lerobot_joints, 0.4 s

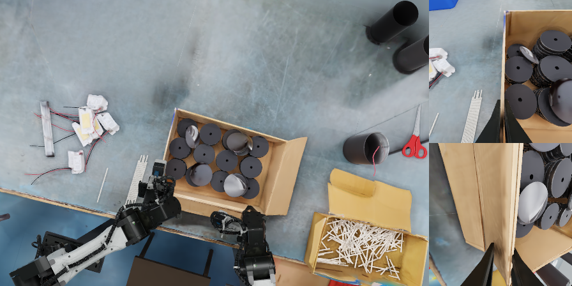R joints 21 78 47 -32 2 -73, 297 -201 98, 43 13 -89, 90 4 44, 23. L joints -46 98 58 -17 -37 -40, 345 93 107, 74 10 -67, 9 -99 -4, 5. Camera 428 -50 1255, 4 1 -100, 28 -96 0
{"right_j1.pos": 21.5, "right_j2.pos": 78.4, "right_j3.pos": 47.3, "right_j4.pos": -32.1, "right_j5.pos": 2.4, "right_j6.pos": -73.2, "right_grip.pos": 25, "left_j1.pos": -46.4, "left_j2.pos": 97.6, "left_j3.pos": 57.7, "left_j4.pos": -17.2, "left_j5.pos": -36.9, "left_j6.pos": -39.6, "left_grip.pos": 6}

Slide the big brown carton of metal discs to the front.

{"right_j1.pos": 20.8, "right_j2.pos": 67.4, "right_j3.pos": 43.1, "right_j4.pos": -35.6, "right_j5.pos": 2.6, "right_j6.pos": -75.5, "right_grip.pos": 0, "left_j1.pos": -51.5, "left_j2.pos": 92.4, "left_j3.pos": 57.6, "left_j4.pos": -20.2, "left_j5.pos": -45.6, "left_j6.pos": -46.6, "left_grip.pos": 0}
